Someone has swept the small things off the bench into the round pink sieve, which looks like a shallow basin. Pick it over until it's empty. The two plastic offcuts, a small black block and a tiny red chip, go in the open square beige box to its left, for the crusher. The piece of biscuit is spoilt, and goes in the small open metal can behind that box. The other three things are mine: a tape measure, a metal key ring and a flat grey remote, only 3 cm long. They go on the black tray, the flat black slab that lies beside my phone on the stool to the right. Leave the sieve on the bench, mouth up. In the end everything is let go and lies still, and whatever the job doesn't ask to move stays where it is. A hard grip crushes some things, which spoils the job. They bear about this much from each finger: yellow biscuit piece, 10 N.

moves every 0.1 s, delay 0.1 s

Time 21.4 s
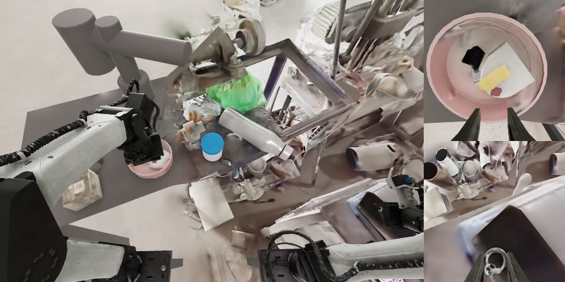C559 R634661282500588547600500500026 L450637313493599516596502529031

R492499507507498502500
R493499506505498502500
R495499504503499501500
R497500502
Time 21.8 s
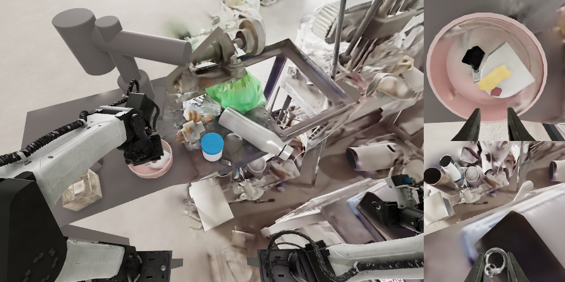C559 R633660283498585552600501502026 L450637313493599516596502529031

R498501501
hold
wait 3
R504502495 L501507498
R507504492 L502514497
